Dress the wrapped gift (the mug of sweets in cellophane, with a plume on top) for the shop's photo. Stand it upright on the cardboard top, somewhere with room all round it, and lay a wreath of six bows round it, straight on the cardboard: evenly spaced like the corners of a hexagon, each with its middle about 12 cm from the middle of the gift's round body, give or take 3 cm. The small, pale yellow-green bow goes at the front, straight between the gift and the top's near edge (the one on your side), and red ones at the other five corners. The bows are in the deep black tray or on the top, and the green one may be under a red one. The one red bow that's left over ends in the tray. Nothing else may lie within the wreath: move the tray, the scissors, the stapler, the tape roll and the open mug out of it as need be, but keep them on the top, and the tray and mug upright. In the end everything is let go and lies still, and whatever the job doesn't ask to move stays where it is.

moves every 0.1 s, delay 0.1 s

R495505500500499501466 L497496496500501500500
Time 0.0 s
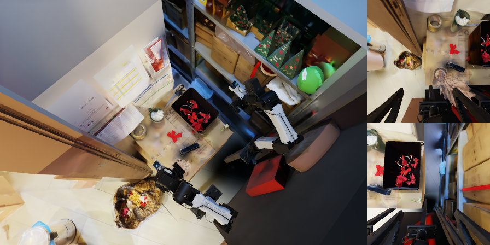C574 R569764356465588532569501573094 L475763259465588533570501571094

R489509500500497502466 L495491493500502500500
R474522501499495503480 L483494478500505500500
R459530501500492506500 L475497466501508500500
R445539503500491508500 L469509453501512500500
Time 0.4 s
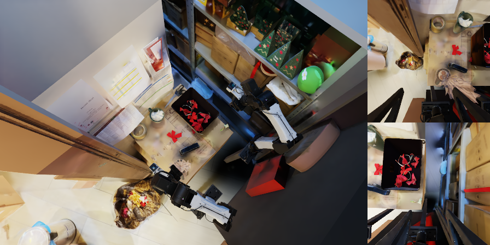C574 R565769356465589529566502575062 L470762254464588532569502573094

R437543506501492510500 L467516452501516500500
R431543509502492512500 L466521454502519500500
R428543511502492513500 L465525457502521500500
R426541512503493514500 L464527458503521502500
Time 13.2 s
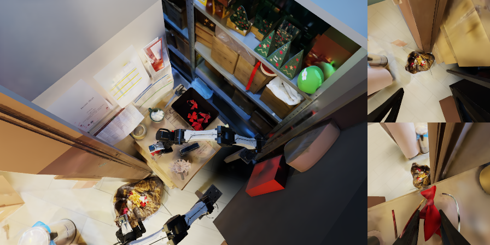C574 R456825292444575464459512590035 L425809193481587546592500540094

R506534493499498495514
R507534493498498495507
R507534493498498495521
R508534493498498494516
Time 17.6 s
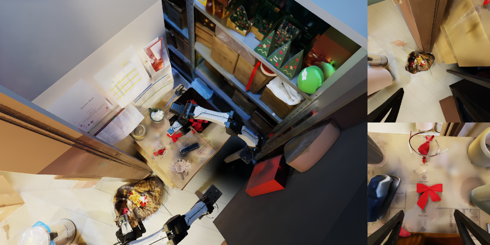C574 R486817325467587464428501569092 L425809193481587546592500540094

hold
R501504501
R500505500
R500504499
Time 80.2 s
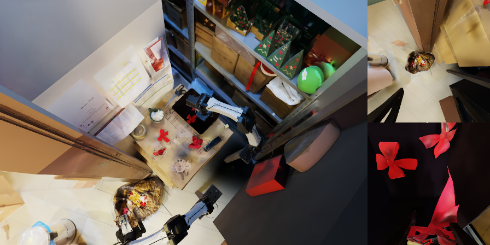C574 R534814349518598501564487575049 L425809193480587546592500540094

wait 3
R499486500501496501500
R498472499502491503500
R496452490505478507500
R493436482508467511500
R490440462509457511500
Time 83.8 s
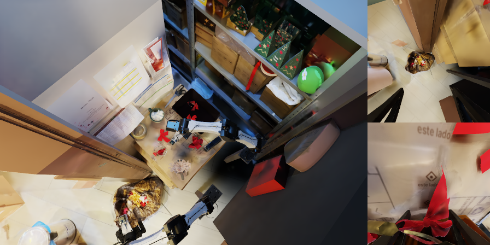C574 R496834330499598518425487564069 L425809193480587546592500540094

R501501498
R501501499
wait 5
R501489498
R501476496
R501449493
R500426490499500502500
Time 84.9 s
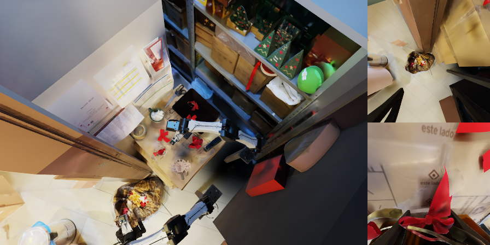C574 R496832330500598517424489564069 L425809193480587546592500540094

R512411483492501509511
R528410474485501513511
R545418462478501515506
R546417457476501521500
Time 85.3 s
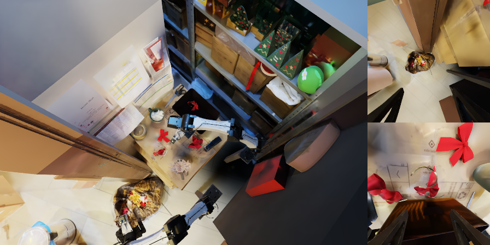C574 R499810325492599510425488565078 L425809193480587546592500540094

R540428448474502523500
R530438440473502524500
R510455429471502523500
R497467421470502521500
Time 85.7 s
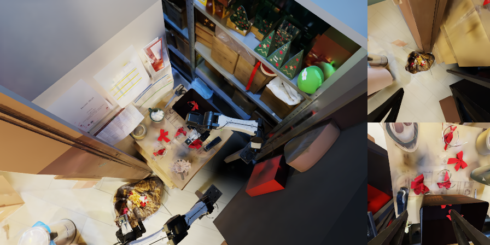C574 R515791311475596487429491570078 L425809193480587546592500540094

R482477424472501519500
R473482433474502517500
R473485456479503515500
R477488473484504514500
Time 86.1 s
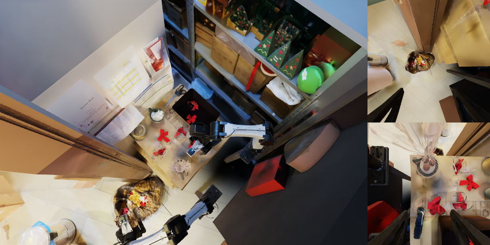C574 R513790290465587464430501571078 L425809193480587546592500540094

R484485485489503512500
R488480491493502511500
R491475493496500511500
R494476494497500510500
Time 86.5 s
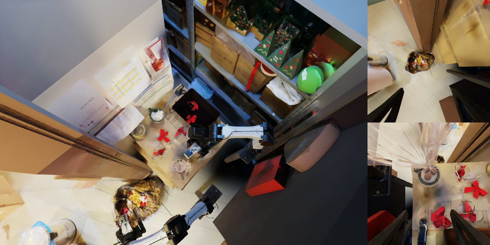C574 R510793286461582458432506573078 L425809193480587546592500540094

R496477495498500508500
R497478495498500508500
R498481495498500507500
R498487496499499505500
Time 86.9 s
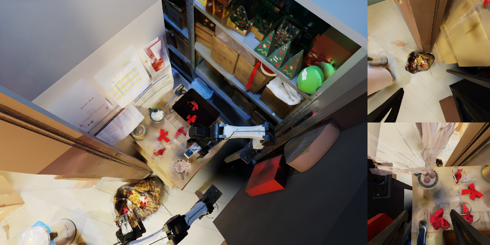C574 R509789286457579457432503574078 L425809193480587546592500540094

R498495497
R499501499
R499502500
R499502500
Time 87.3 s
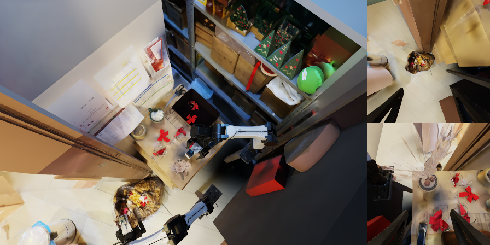C574 R509786285454577456432502573078 L425809193480587546592500540094

R499502500
R499502500
R499502501
R499502501
R499502501
R499502501
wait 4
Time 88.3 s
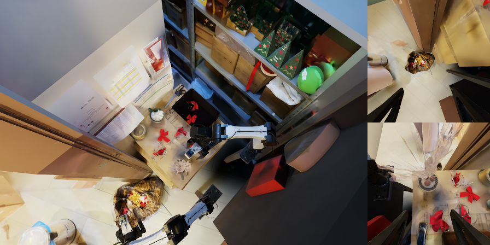C574 R508787285455577456432502573078 L425809193480587546592500540094

hold
R494502496
R489505491
R476513477
R465518468
R459519466
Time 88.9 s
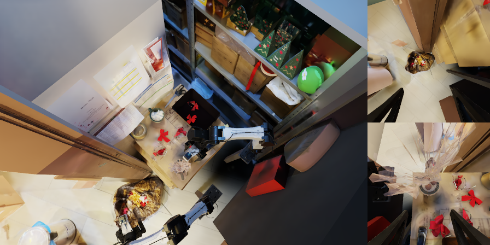C574 R505789280456578454430502571078 L425809193480587546592500540094

R459517470500504501500
R468510481500505502500
R476504489500505502500
R486500496500505502460
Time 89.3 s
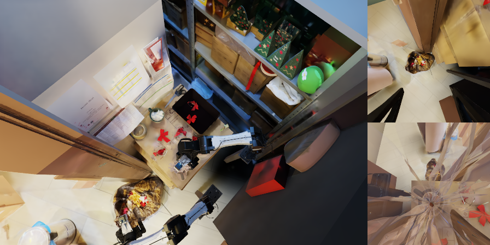C574 R494796269458578454429503570078 L425809193480587546592500540094

R491498500501504502460
R495499501501504501460
R496500501501503501460
R496499501500503501468
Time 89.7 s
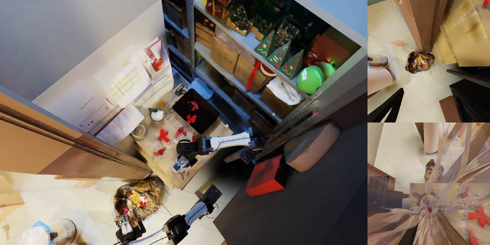C574 R492796268456578455430502572029 L425809193480587546592500540094

R497500501500502500477
R497500501501502501478
R497500501501502501478
R497500501
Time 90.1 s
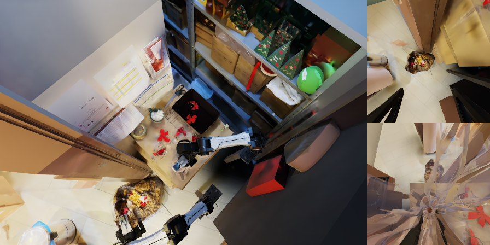C574 R492796268456578455431503573024 L425809193480587546592500540094

R498490501
R498481501
R498471502
R499461502
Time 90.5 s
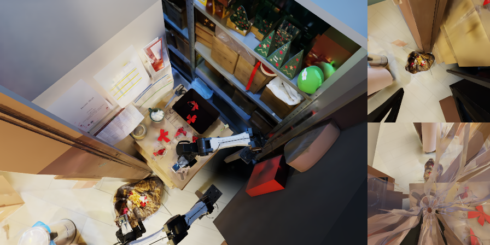C574 R492796268456579457432502574024 L425809193480587546592500540094

R500463500498499503490
R501469498497498504490
R502480498497498503490
R503484498497498502490
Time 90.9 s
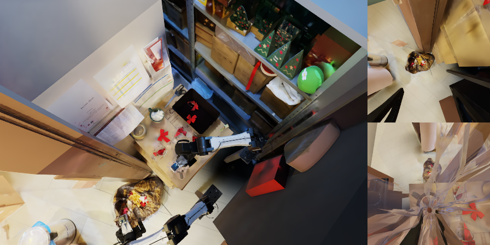C574 R491790269456580459433501574024 L425809193480587546592500540094

R500483498497498504490
R498482497496498505490
R497481497496498505490
R498482496497498505490
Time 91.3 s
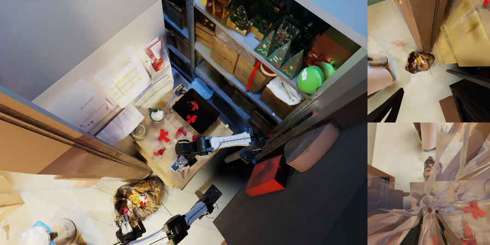C574 R492790269458581459433503574023 L425809193480587546592500540094

R499484496497498504490
R500490498498498503490
R501493499
R501493500
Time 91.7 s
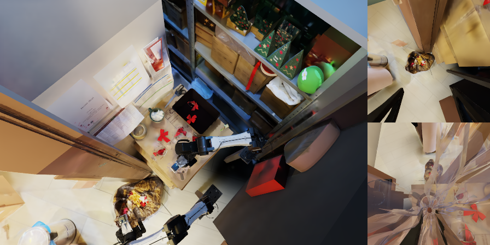C574 R491788268457579456432503573023 L425809193480587546592500540094

R500494501
R500494502
R500495501
R500497501
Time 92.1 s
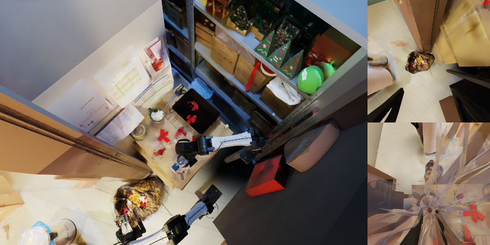C574 R491787268456578456431503573023 L425809193480587546592500540094

hold
hold
R500503500
R500503500
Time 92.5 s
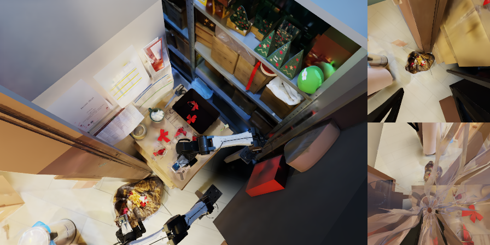C574 R491786268455578456431502573023 L425809193480587546592500540094

R500503500
R500503500
R500503500
R500503500
R500503500
R499502507
R497502513
R494500530
R491500542
R489501550
R488506551
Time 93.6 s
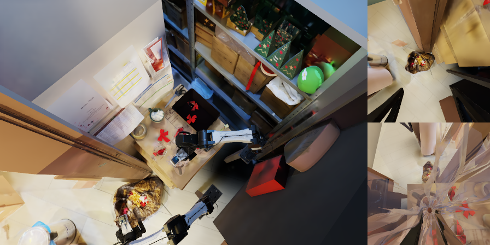C574 R489783278452576457433500574023 L425809193480587546592500540094

R491517544500497495490
R494525537499496493490
R499530521498495493490
R502532509498495494490
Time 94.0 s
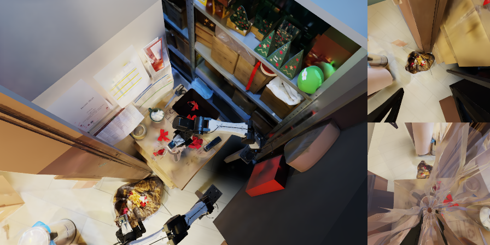C574 R484783296450576459435497576023 L425809193480587546592500540094

R504530499497496495490
R504530493497496495490
R503522492497497496490
R501512494498498497490
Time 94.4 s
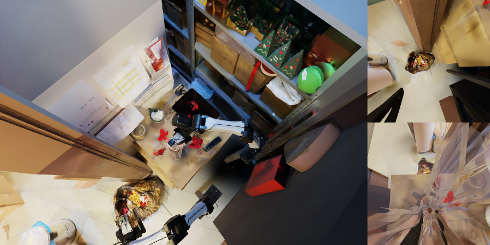C574 R485790299453578458433500575023 L425809193480587546592500540094

R500507494498498498490
R501507494498498498490
R502508494497498497490
R502508494497498497490
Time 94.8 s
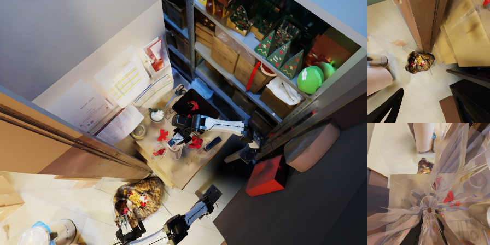C574 R484791299452577458433499574023 L425809193480587546592500540094

R502508494498498497490
R502508495498499497490
R502509496499499497490
R502509497499499497490
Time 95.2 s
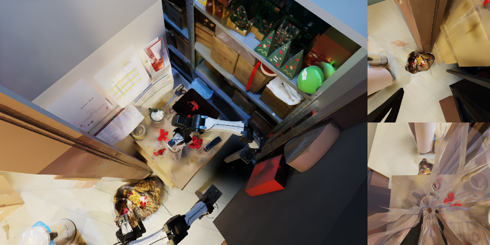C574 R484791298453577457432500574023 L425809193480587546592500540094

R502508498499500497490
R502506499
R502503500
R502501500
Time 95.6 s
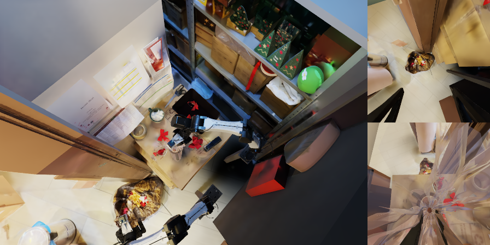C574 R485792298454577456432502573023 L425809193480587546592500540094

hold
R501503500
R501504500
R500506500
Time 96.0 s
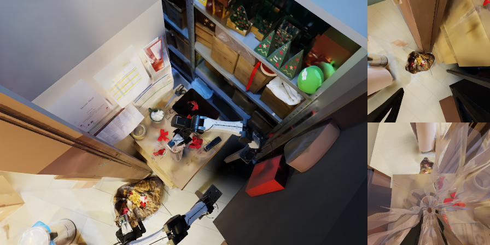C574 R485794297455578456432503573023 L425809193480587546592500540094

R498505501
R496502501
R495499501501500503490
R495499501501500503540
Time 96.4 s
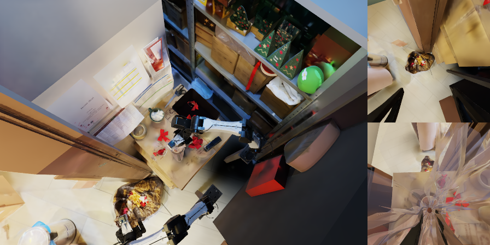C574 R486796297457578455432505573023 L425809193480587546592500540094

R496499501501500503540
R496499502501500502540
R501503503502501499522
R504505504502501498516
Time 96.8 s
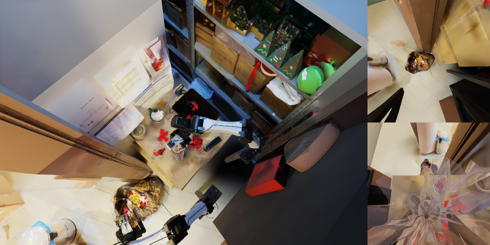C574 R484794297454576454431503572069 L425809193480587546592500540094

R504505504502501498507
R504504503502501498500
R502502504
R502501503
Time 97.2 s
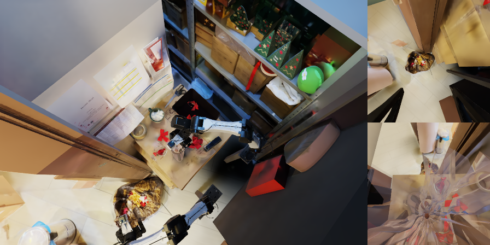C574 R484795297455576454431503573078 L425809193480587546592500540094

R502500502
R502500502
R502499501
hold
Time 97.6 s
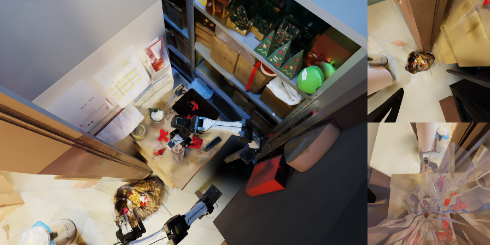C574 R485796297455577455432503573078 L425809193480587546592500540094

hold
hold
R500498500
R500498500
hold
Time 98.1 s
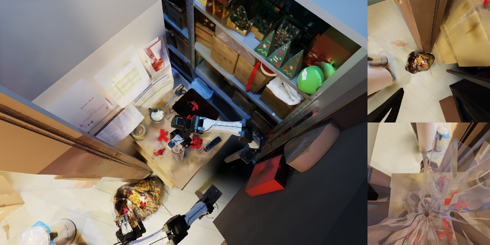C574 R485796297455578455432503573078 L425809193480587546592500540094

hold
hold
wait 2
R506490506
R512479512
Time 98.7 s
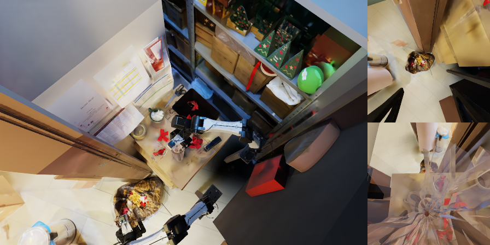C574 R485795297455577455432503573078 L425809193480587546592500540094

R524472522
R533467533
R546465540500501501476
R556469542499501500476
